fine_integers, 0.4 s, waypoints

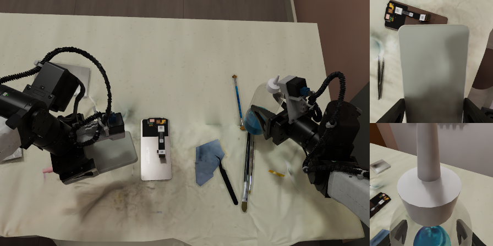R 375 -231 145, 77 54 -33, 56 -83 -5, 62. L 242 149 146, 3 -34 -94, -95 -31 8, 74. Camera -19 -2 863, 43 -6 -90, -1 -100 6
37458,-23064,14528,-22002,-6335,-15402,6209,24153,14918,14647,23220,-16666,3221,7364

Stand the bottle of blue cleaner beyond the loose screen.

41387,-18294,15952,-20963,-7447,-15537,5592,25247,11952,17690,23105,-15356,3608,6344
